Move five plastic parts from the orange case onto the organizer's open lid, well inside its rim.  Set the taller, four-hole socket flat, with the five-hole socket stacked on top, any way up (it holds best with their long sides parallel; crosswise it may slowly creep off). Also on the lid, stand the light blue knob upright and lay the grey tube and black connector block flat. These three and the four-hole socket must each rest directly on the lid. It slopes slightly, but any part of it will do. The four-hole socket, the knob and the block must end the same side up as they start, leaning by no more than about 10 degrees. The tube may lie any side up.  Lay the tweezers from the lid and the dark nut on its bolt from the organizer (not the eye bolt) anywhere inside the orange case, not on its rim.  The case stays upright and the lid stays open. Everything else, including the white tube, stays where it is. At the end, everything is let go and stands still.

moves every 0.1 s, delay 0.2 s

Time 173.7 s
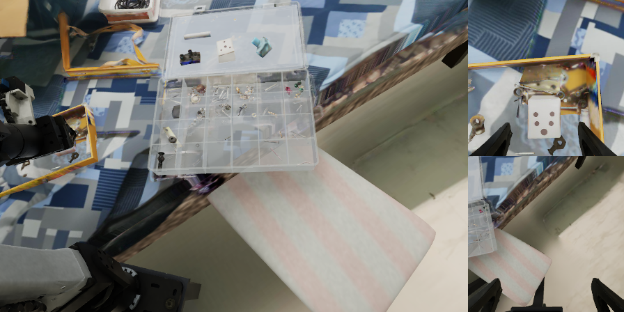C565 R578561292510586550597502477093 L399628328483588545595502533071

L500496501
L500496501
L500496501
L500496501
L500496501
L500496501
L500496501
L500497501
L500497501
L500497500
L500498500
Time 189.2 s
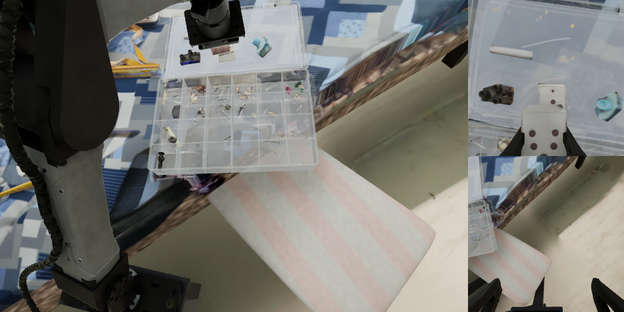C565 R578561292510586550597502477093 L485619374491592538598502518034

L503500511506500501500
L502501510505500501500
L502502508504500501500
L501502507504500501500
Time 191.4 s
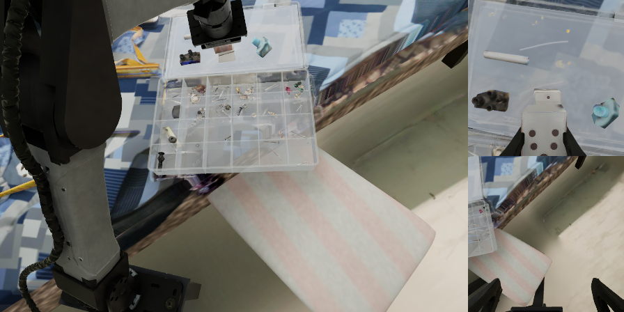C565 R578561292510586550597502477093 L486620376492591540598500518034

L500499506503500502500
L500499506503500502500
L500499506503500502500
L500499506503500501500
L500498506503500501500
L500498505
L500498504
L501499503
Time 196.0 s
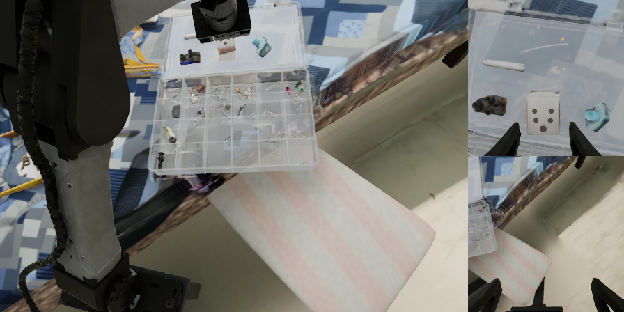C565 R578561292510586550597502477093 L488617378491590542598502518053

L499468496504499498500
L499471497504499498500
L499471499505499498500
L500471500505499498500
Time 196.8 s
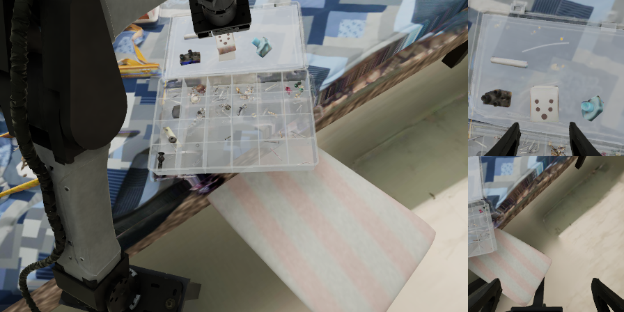C565 R578561292510586550597502477093 L488613376490591541598503518053

L500473501506499497500
L500473501505499497500
L500474501505499497500
L500474501505499497500
L500474501506499497500
L500474501506499497500
L500474501505499497500
L500474501505499497500
L500474501505499498500
L500474501505499497500
L500474501505499497500
L500475501505499497500
L500475501505499497500
L500475501505499497500
L500474501505499497500
L500475501505499497500
L500477501505499498500
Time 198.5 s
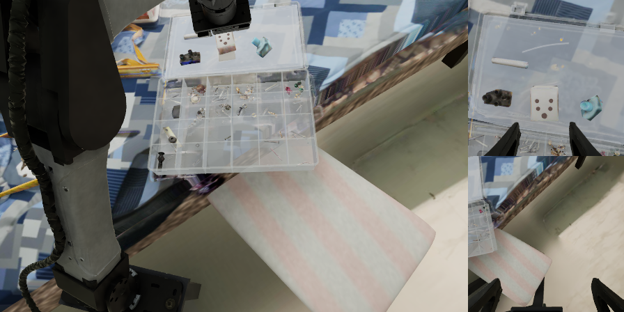C565 R578561292510586550597502477093 L488612376490591541598502518053

L500480501504499498500
L500483501504499498500
L500483501504499498500
L500483501504500498500
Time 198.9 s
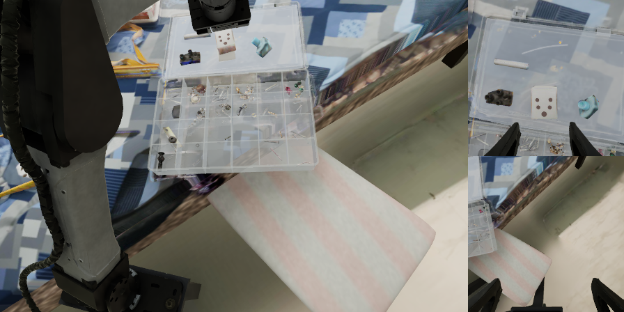C565 R578561292510586550597502477093 L488610377491590543598501518053

L500483501504500498500
L500483501504500498500
L500483501504500499500
L500484501504500499500
L500486501503500499500
L500489501
L500491501
L500491501
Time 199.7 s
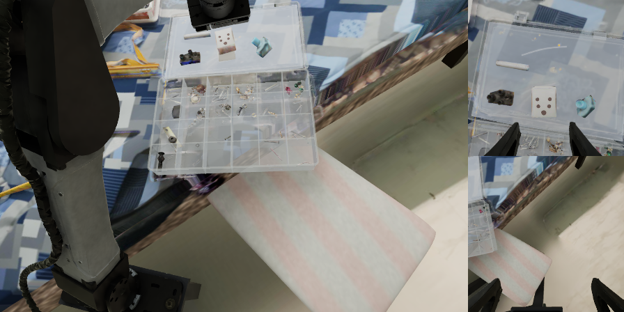C565 R578561292510586550597502477093 L488608377491589544598500518053

L500491501
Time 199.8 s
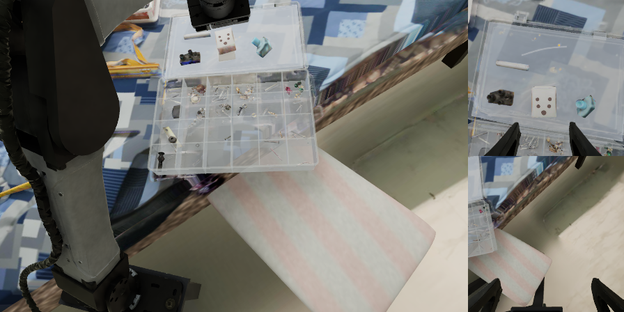C565 R578561292510586550597502477093 L488608377491589544598500518053

done
